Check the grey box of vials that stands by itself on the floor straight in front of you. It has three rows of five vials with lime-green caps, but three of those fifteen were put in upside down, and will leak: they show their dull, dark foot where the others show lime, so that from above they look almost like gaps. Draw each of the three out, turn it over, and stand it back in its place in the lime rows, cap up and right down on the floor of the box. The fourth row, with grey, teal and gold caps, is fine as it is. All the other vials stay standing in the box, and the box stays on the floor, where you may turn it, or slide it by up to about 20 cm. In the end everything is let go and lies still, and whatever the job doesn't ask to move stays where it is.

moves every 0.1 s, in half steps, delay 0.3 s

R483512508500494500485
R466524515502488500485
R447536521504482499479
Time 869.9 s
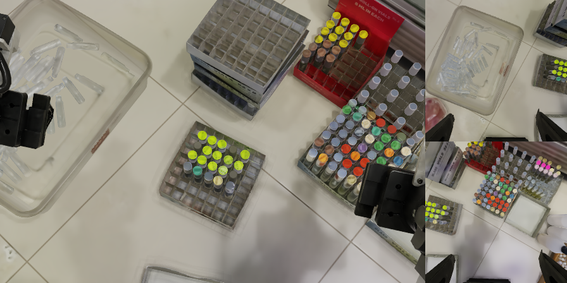C571 R563665295509588547598502479092 L437667323509589546598501479092

R435538524506482499485
R431538522506484499493
R456524513504494501500
R460528512502496502485
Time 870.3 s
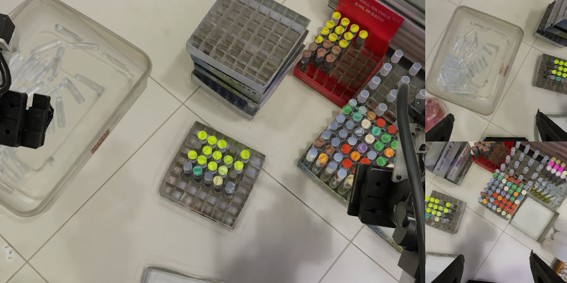C571 R557671299504588547599502488068 L437667323509589546598501479092

R453530520504492501485
R437540523504488501493
R458528513504494501500
R460528512504494499485
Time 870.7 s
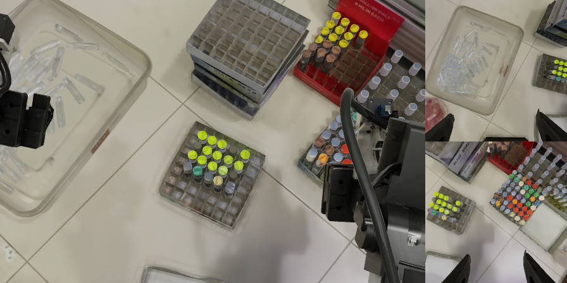C571 R548677302500588548600502497053 L437667323509589546598501479092

R453530518506492499485
R439542523504488501492
R460532512502494502500
R462534514502494502485
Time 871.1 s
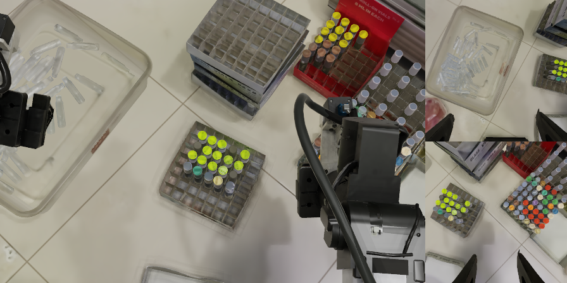C571 R539684306496587549600501506039 L437667323509589546598501479092

R453542522502492502485
R442554524502488500493
R460542514498492500500
R464544512498492500500
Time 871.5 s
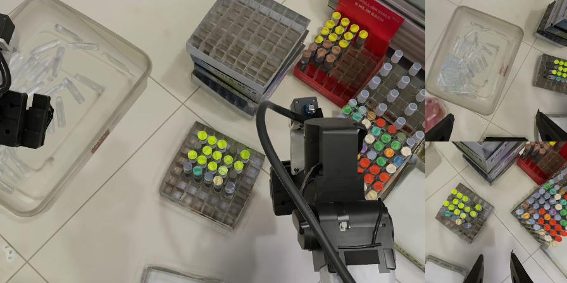C571 R531690309492586551599501514024 L437667323509589546598501479092

R457548521502490502500
R445562522500486500500
R461550510498492500500
R469544508498494500500
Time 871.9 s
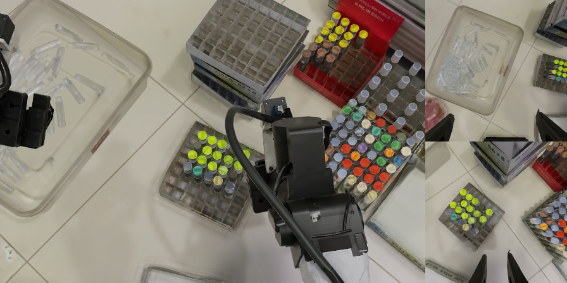C571 R524697312488585552598501521021 L437667323509589545598501479092

R474540512502494500500
R471546510
R476546505498496498500
R481534506498496500500
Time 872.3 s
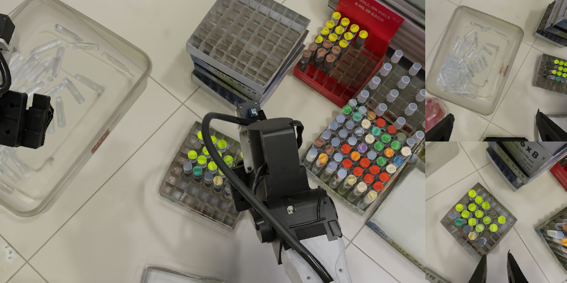C571 R517705315485585551596500528021 L437667323509589545598501479092

R487522505
R488520502
R488520502
R490524502
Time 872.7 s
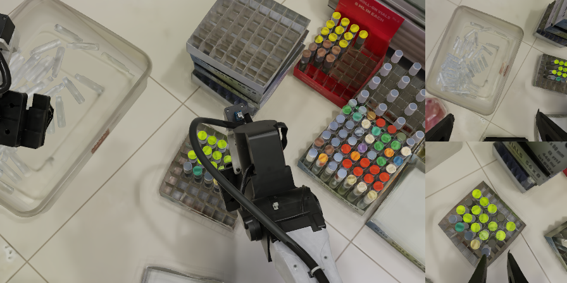C571 R514711316484585550595500531021 L437667323509589545598501479092

R490524500
R492524500
R492520502
R494516501
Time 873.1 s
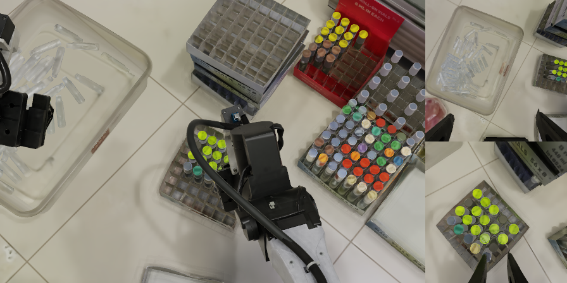C571 R513714317483585550595500532021 L437667323509589545598501479092

R494510501
R494506499
R494504501
R494504501
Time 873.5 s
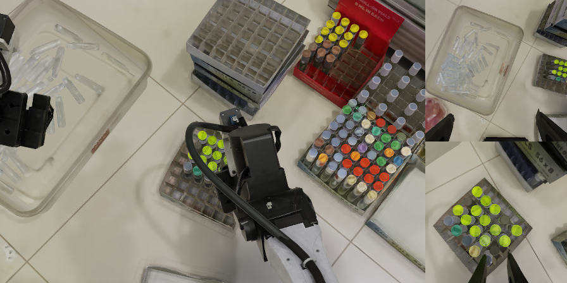C571 R512716317483585550595500532021 L437667323509589545598501479092

R496504501
R498504500
hold
hold
hold
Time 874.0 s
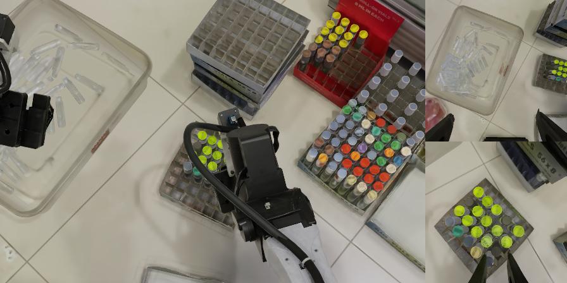C571 R512716317483585550595500532021 L437667323509589545598501479092

hold
R498506500
R496512503
R498520502
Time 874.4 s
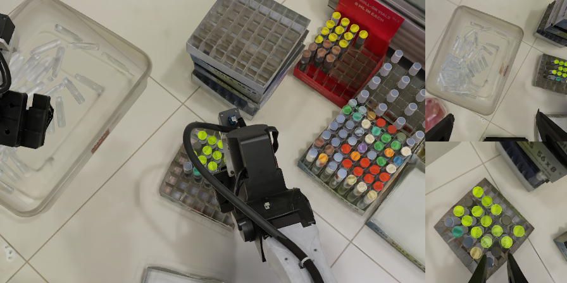C571 R512717317483585550595501531021 L437667323509589545598501479092

R500522500
R502520498
R502516498
R500514500
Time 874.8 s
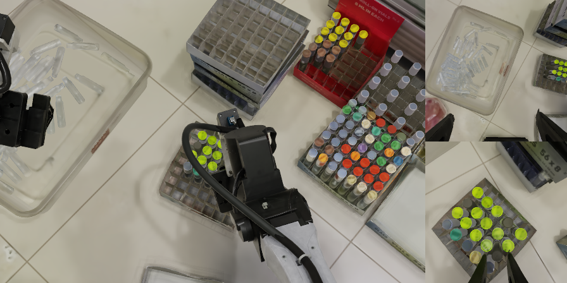C571 R511719317483585550595501531021 L437667323509589545598501479092

R500516500
R500514500
R502508498
hold
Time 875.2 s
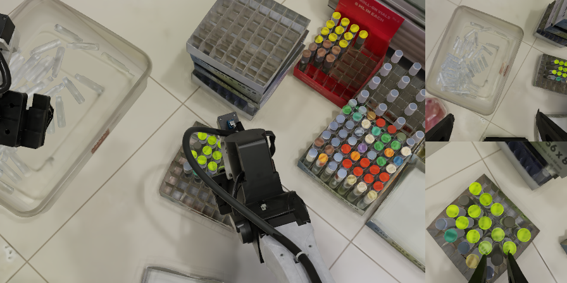C571 R511722317483585550595501531021 L437667323509589545598501479092

hold
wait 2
R500500500500500500480
R500500500500500500480
R500500500500500500489
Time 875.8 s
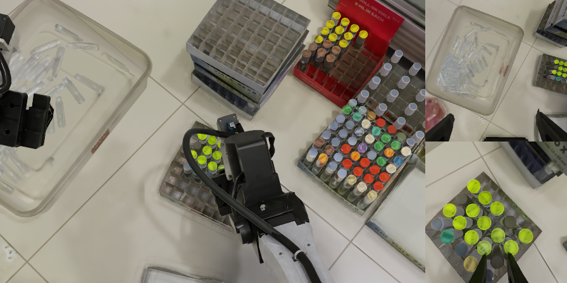C571 R511723317483585550595501531021 L437667323509589545598501479092

R500500500500500500489
R500500500500500500489
R501482504504500501490 L504502499497498495493
R500464508511500502490 L510504500495498487493
R501446504515500503490 L520510500493496477489
R502430500517500505490 L528512498492494471492
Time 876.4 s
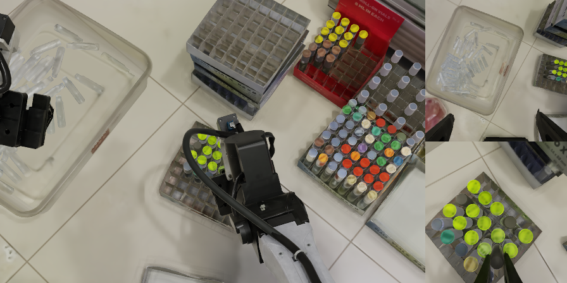C571 R511723317483585550595501531013 L437667323509589545598501479090

R505414493522500506490 L538516496489492466489
R506408491524500505490 L545518499488492464493
R507400484526500507490 L549518500488490462490
R508400480526500507490 L551518502490490461493
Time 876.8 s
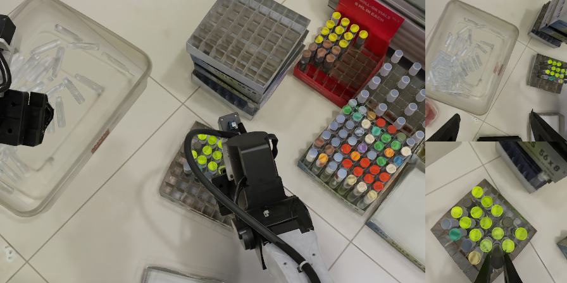C571 R511718317482582554595500531013 L439669322516589542598492480076

R505426487519500504490 L537508503494492471500
R504434489519500504490 L538506498494492471492
R506434489520500506490 L543506499494494469492
R504440491513502514490 L551510498491494465489
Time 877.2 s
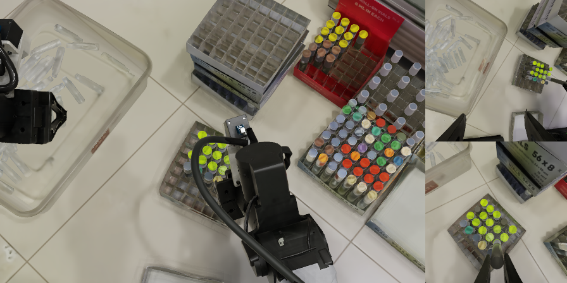C571 R512704314479574564595500531013 L445673322528589537596475487064

R505456493502506522490 L554508495492494463493
R502474498493508534490 L558506494492494463490
R500470502489510545490 L560504492492494461492
R496466503488510551490 L561500489492492461489
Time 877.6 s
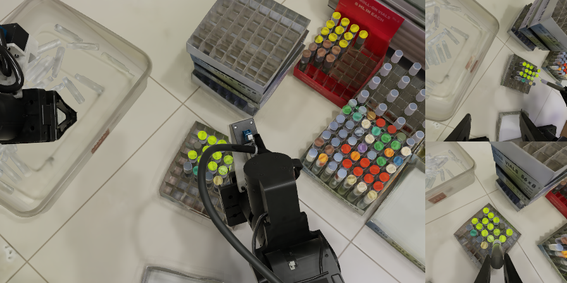C571 R513697313477568570595500530013 L450676322538586534592462492051

R492464502487510556490 L561500487492492461493
R490460502487510558490 L560500485490494461500
R490460502487510558490 L558498486490494459500
R490460500487510558490 L558498486490494459500
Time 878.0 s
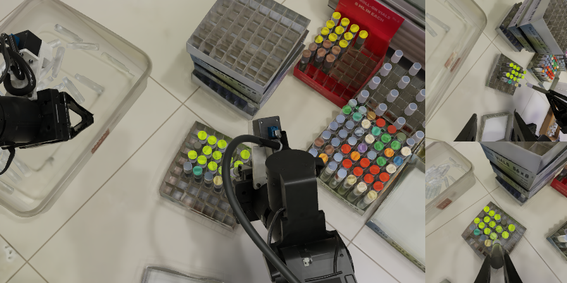C571 R515697312471569567596520522013 L457680323550581532585448499037

R490462500485508558490 L560498484490494459500
R492464500485508558490 L559496482488494460500
R492466500487508558490 L559496482488494460500
R492468500487508558490 L558496482486494460500
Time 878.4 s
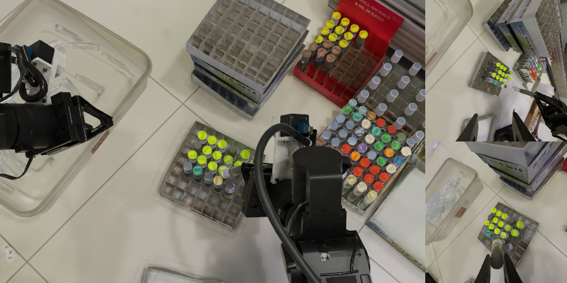C571 R516696312460565564589545510013 L464684322562573531575434505036

R493476495485508558490 L557496478484494460500
R496484491482508559490 L557496478484494460500
R496486489481508557490 L556496476482494461500
R496484489481508557490 L556496476480496461500
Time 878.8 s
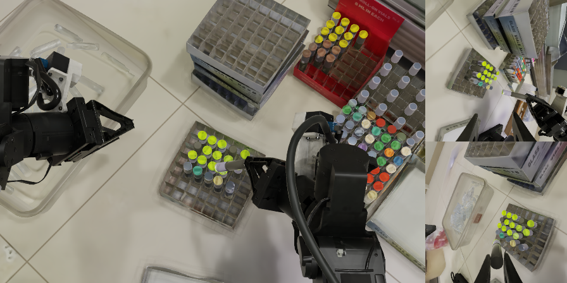C571 R517693313449557564574567500013 L471686322572562531562423511036

R496484489481508557490 L554498475480496461500
R498484488480508559490 L554498475478496462500
R498484488480508559490 L552500473476496462500
R497484486479506555490 L550498473476496464500
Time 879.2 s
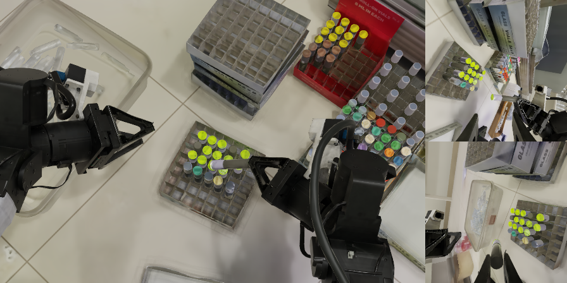C571 R518692313440548564554583489013 L479688321581550532547413516036

R497486486480504551490 L543498473477496468500
R498486488485504544490 L536496476478496474500
R498486488486502540490 L529494480481496477500
R500488488485502536490 L523494485484496481500
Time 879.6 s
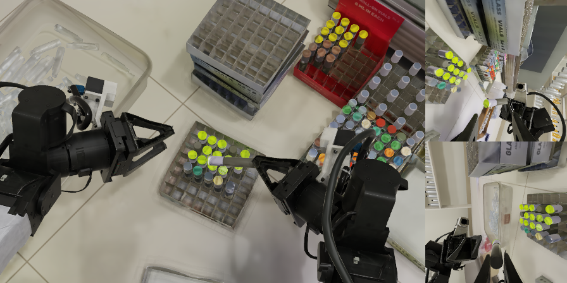C571 R519692313434537566530593478013 L487690320587536532531407521036

R500486490488502533490 L522496487486496480500
R500486490490502531490 L518494490488496482500
R500488490488504531490 L518498490486496482500
R502490489486504533490 L518500490486496482500
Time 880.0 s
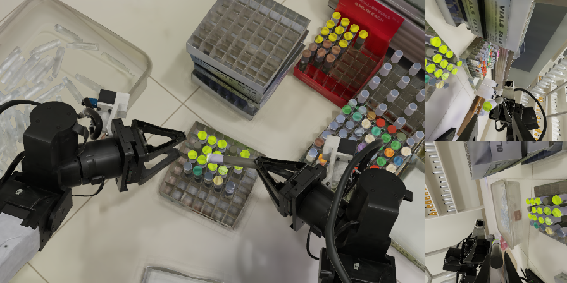C571 R520692312431527567510595472013 L492690318591527532518406528036

R502488489489502527490 L513502493487498486500
R500488490491500518490 L507504496488498492500
R498488492496498509490 L505502497493500497500
R501486494501496506490 L505496497
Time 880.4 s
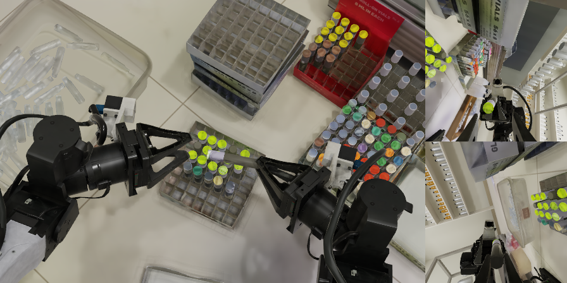C571 R520692312430521568496594466013 L494690317592520532509406532036

R501484494505496503490 L505496497
R501484494504496501490 L505496497
R499488494 L504496497
R500490498 L504496499
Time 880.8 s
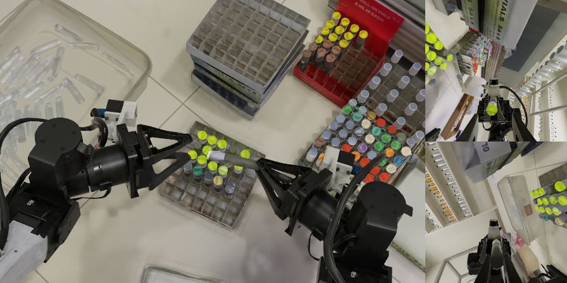C571 R520692311430521568492593463013 L494690317592520532508407535036

R500494500
R500494500
R500496502
R500494502
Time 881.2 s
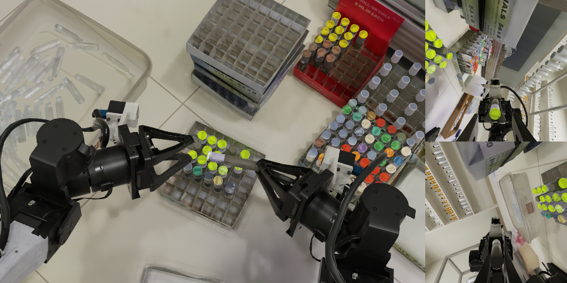C571 R520691311428519567492593464013 L495690316593520532508407535036

R500494502
R500494502
R503494504
R503494504
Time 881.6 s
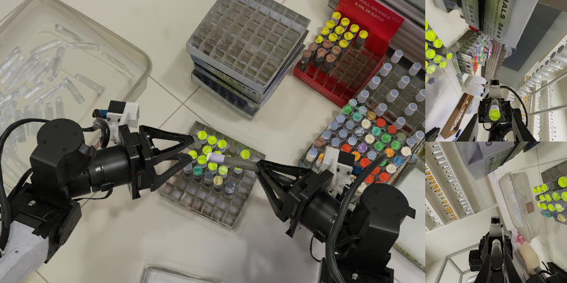C571 R519691310428520567492593464013 L495690316593520532508407535036

R501494504
R501496504
hold
hold
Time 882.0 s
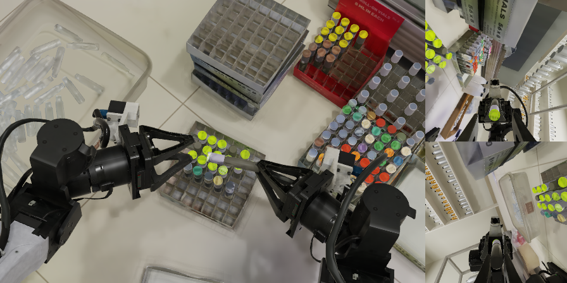C571 R520691310428520567492593464013 L495690316593520532508407535036

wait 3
L510498498
L519498494
L521498494
L518500496
L512500500
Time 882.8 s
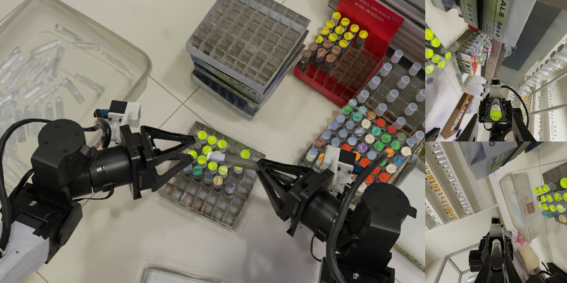C571 R520690311428519567492593465013 L496690316593520531508406534036

L513500501
L513500501
L515502501
L509500504
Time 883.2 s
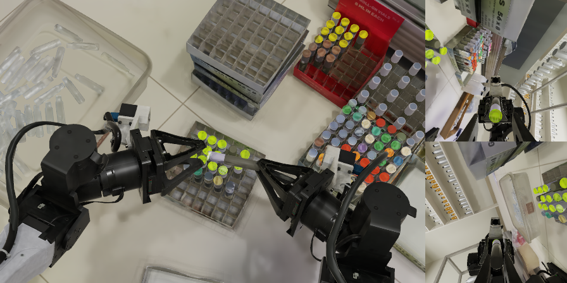C571 R520690311428520567492593465013 L499690314593520531509406534036

L503500505
L501498506
L501496504
L500496502
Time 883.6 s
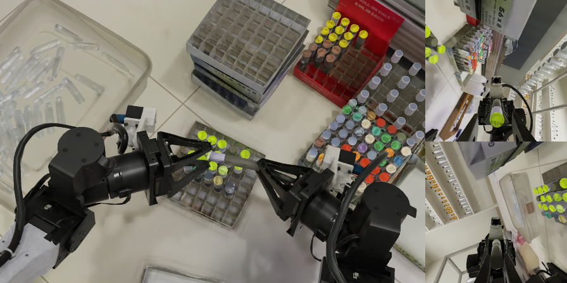C571 R520690311428519567492593465013 L502690314593520531509406534036

L500496502
L500496502
L500496502
L500496502
